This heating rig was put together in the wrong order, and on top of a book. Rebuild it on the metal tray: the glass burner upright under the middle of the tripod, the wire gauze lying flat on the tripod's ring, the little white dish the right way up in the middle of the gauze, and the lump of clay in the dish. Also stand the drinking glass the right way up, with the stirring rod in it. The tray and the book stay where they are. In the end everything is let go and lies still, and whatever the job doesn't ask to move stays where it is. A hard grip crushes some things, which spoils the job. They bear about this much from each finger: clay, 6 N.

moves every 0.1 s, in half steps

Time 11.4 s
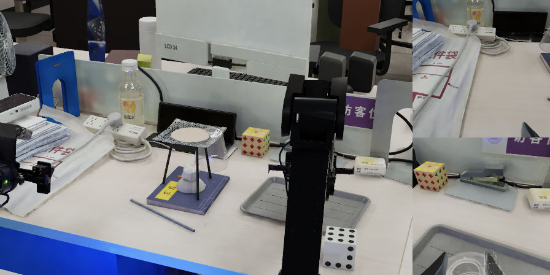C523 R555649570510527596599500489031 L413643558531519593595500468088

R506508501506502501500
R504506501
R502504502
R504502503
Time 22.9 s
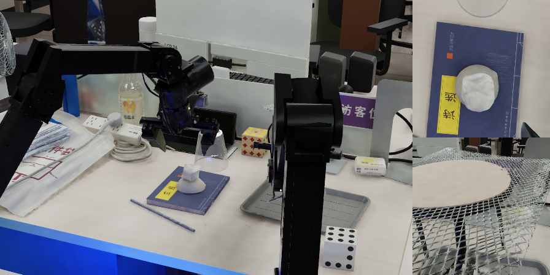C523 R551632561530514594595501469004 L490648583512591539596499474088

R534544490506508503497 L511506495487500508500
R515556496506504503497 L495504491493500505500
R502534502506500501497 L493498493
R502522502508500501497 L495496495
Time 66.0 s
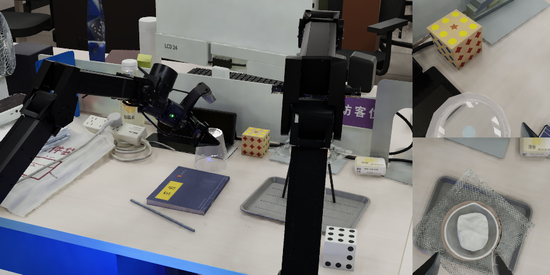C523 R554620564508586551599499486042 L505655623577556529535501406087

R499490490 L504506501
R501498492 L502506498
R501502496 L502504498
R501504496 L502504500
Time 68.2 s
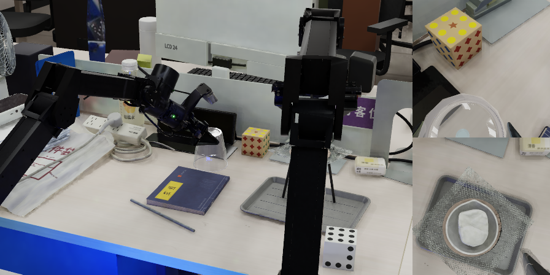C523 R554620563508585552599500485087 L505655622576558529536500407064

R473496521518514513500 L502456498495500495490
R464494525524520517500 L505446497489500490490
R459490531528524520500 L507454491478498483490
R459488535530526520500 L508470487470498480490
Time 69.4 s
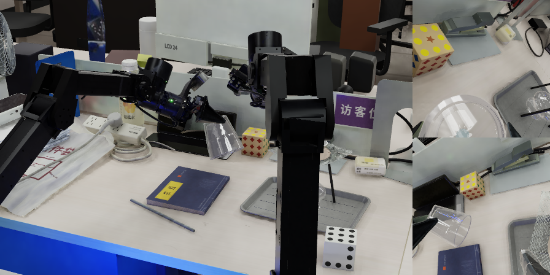C523 R531618577512553584578547459087 L509646618591539510534440427064

R467488532532528520500 L510468489465496473490
R467494532532528520500 L510466489465496473490
R467504532529530522500 L509458491468496471490
R467510532529530522500 L509458491468496471490
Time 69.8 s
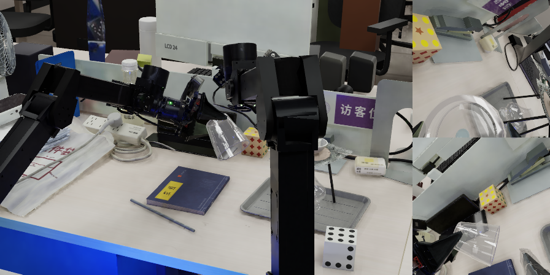C523 R523618583520539590564564458087 L511644616596528506527420446064

R466516530530528520500 L509460491468496471490
R468520528532528520500 L507460491468496471490
R470518528530528520500 L507458491468496471490
R470516526530526520500 L507458491467496473490
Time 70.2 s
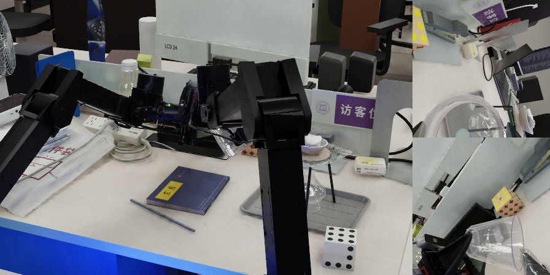C523 R516623588530526592549578461087 L512642615599515506516407467064

R484506516518518513500 L505462493482498481490
R492500511515514510500 L505466493482498481490
R495498509513514508500 L507468493475496478490
R493504507509510505500 L509466491469496474490
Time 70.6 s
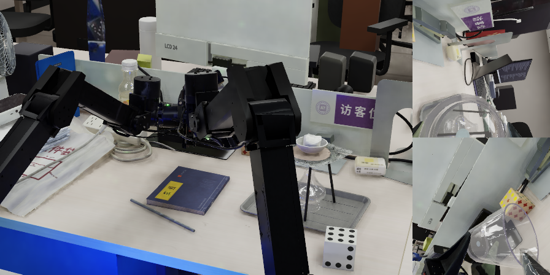C523 R513624590535521591542584465087 L512639614600505508506402483064

R495504503504504503500 L509470491467494473490
L507476493465494475490
R504498501 L507478495465492475490
L507476495465492473490
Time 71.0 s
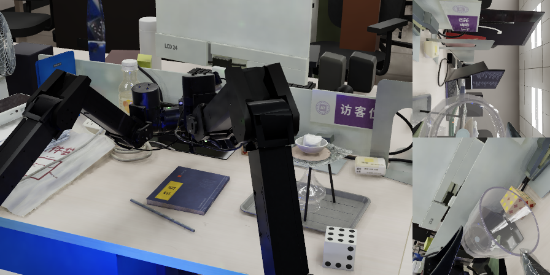C523 R512624590536520591541584466087 L514636613599493512492401506064

L507476495465494473490
L507478495465494473490
L505478495465492475490
L505478495467492475490
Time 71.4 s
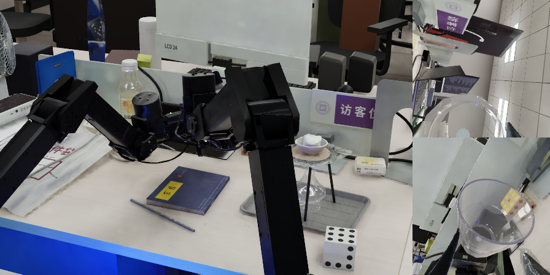C523 R513624590536520591541585466087 L515634611597483519478407528064

L505476495469494476490
L502476498477494479490
L500484500482494483490
L498490502489496490490
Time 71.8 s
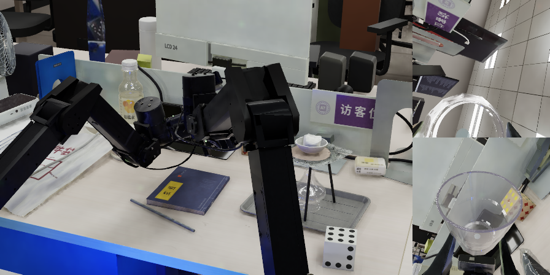C523 R513624590537520591541585466087 L516632610594476525468414540064

L498490502497498494490
L498492502
L498490502
L498490502
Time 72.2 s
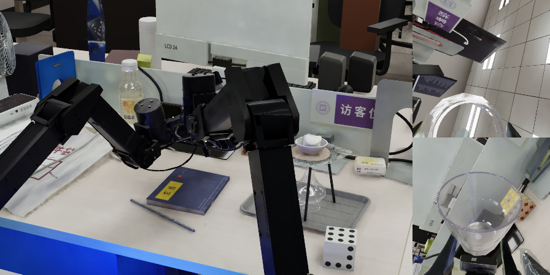C523 R513624590537520591541585466087 L516632610594476525467415542064

L498488502
L498490502
L500494502
L500494500
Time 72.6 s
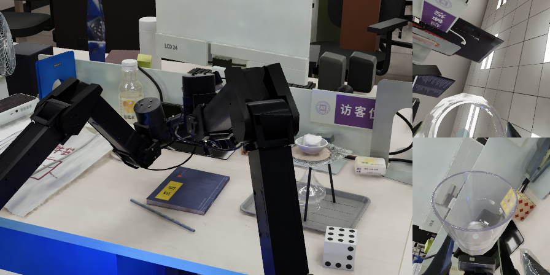C523 R513624590537520591541585466087 L516631611593475526466415541064

hold
hold
hold
R506504515502500502500
R512510528
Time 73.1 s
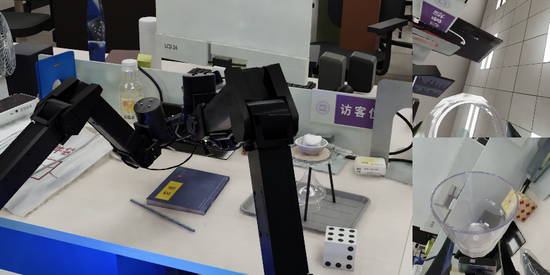C523 R514625592537519591540585466087 L516631611593474526465415540064

R517514541501496504500
R516514543501496504500
R511510540501494504500
R503508525
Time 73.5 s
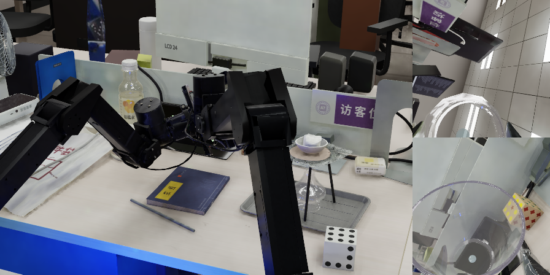C523 R518627599536519591538587467087 L516631611593474526465415540064

R501508520
R501508520
R502510518
R502508516
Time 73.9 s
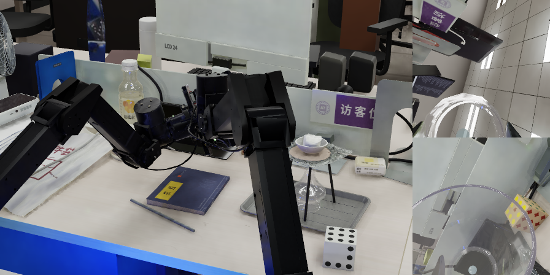C523 R519628603536518592538587468087 L516631611593474526466415540064

R500506514
R500508512
R500508512
R500508512
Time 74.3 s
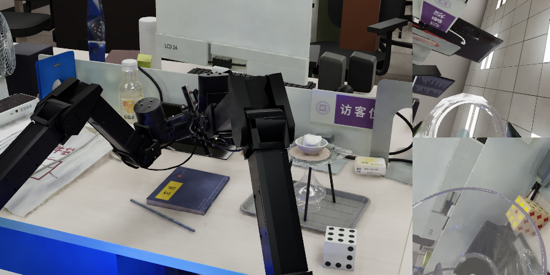C523 R519628606535518592537587468087 L516631611593474526466415540064

R499506508
R497506504
R496504501
R496504499
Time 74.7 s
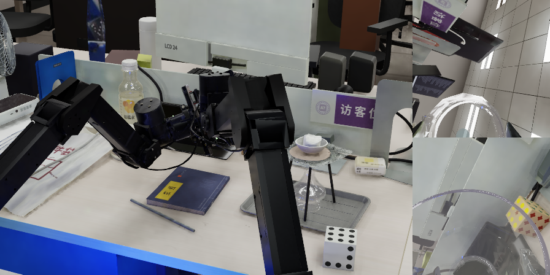C523 R520628606535518592537587468087 L516631611593474526466415540064

R496504499
R496504499
hold
hold
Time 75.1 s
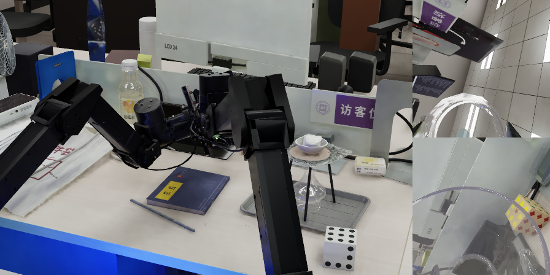C523 R519629606535519592538587468087 L516631611593474526466415540064

hold
hold
R500500500500500500460
R500498500500500500460
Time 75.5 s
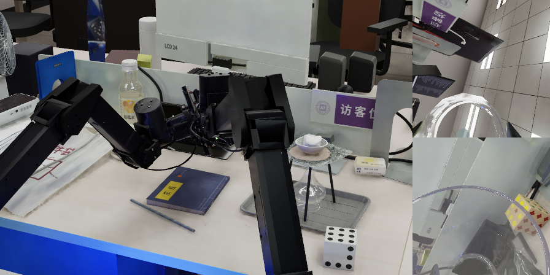C523 R519629606534519592538587468078 L516631610593475526466415541064

R500500500500500500460
R500500500500500500460
R500500500500500500460
hold
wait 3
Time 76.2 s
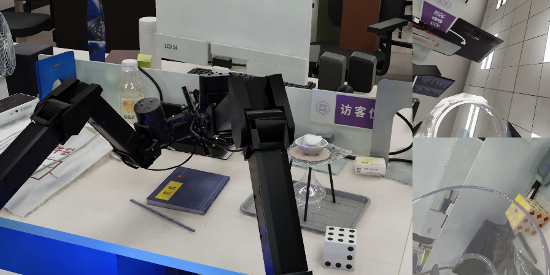C523 R519629606534519592538587468078 L516631610593475526466415541064

L500500500500500500524
L500500500500500500524
L500500500500500500520
R500496500
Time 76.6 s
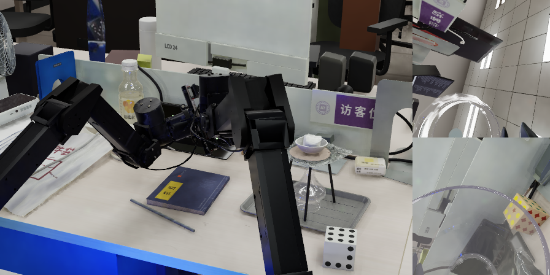C523 R519630606534520592538586467078 L516631611593474526465415540086

R500494500
R500494500
R500494502
R500494502 L482508496
R500496500 L465512491
R502504502497500494490 L445506488503498505500
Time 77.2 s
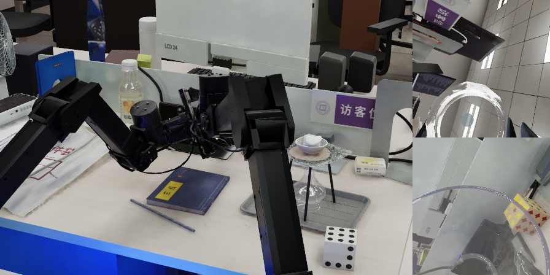C523 R519629606534520592539586467078 L513633608594476526467415542086

R503510505491500489490 L430496494509496509500
R507524507483500479490 L431480503516492516500
R511538510474500470490 L440474508521488521500
R513548508468500465490 L450486513521486527500
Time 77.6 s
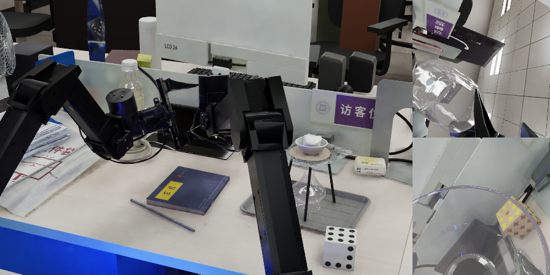C523 R520633608536524590550577460078 L499628610594482530472409531086

R513548508467500463490 L451504516520486529500
R513546508469502463490 L453522516520486531500
R515546506469502463490 L453528516520486531500
R515548506467502463490 L453528516520486531500
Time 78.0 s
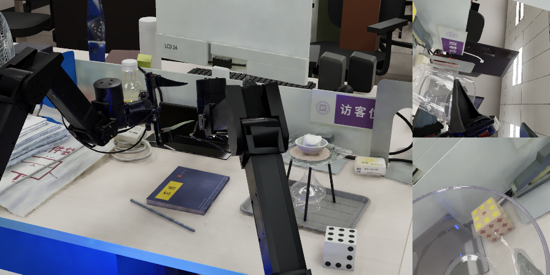C523 R521640610541531586565556449078 L491629612593494537487402518086

R515546506467500463490 L453526516520486529500
R516546504467500463490 L464522513517490523500
R516546504469502461490 L474518511512492518500
R518544504469502461490 L487514504507496511500
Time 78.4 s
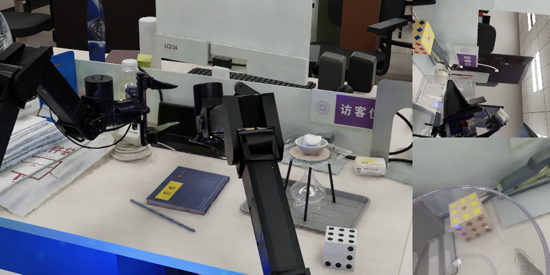C523 R523647612547537580575530442078 L484631615591502542498400508086

R516544504467502461490 L496510501503498506500
R512546502470502468490 L498510500
R510546497476502472490 L498508502
R507538495483502479490 L498508500
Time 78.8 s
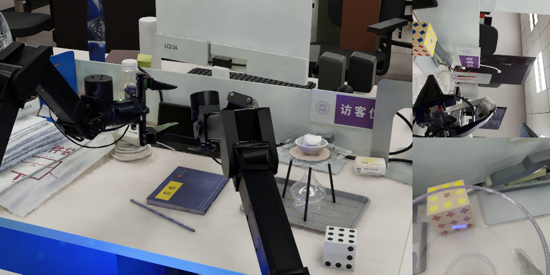C523 R525655614553539575579507440078 L484631615590503543500400507086

R505530497490502486490 L498506500
R505522497493502493490 L498506500
R505520497495502495490
R505518497497502495490
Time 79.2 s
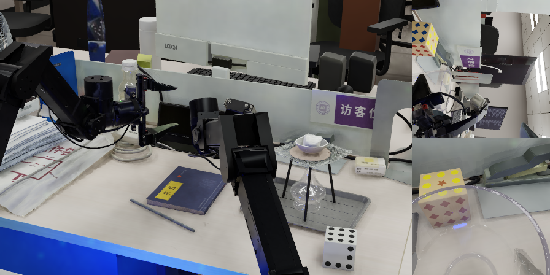C523 R525659614554540574580502440078 L484632614590503543500400507086

R505518497497504495490
R505514497
R505516495
R505514495
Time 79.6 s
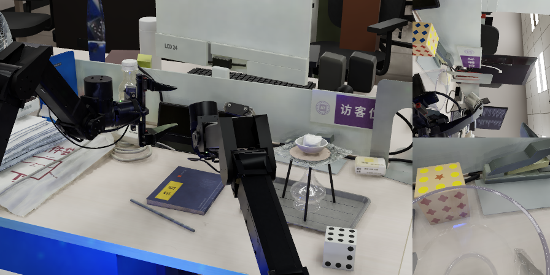C523 R525661614555540573580501440078 L484632615590503543500400507086

R505512497
R505510495
R505506495
R505502497
